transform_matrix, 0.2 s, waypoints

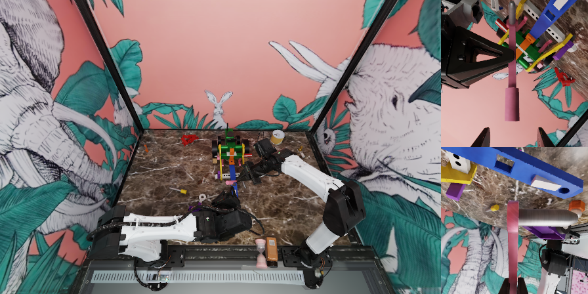R 272 -21 170, -10 73 -67, -91 -34 -24, 6. L 196 29 222, 93 -16 -34, -11 74 -66, 39. Camera -118 71 880, 63 -2 -77, 0 -100 2
right matrix: 0.405 -0.909 -0.099 0.272 -0.587 -0.341 0.734 -0.021 -0.701 -0.239 -0.672 0.170; gripper: 0.006
left matrix: -0.354 -0.113 0.928 0.196 -0.652 0.742 -0.159 0.029 -0.671 -0.661 -0.336 0.222; gripper: 0.039

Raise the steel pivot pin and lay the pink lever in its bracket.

right gripper: 0.000
left matrix: -0.354 -0.115 0.928 0.198 -0.654 0.740 -0.158 0.030 -0.668 -0.663 -0.337 0.221
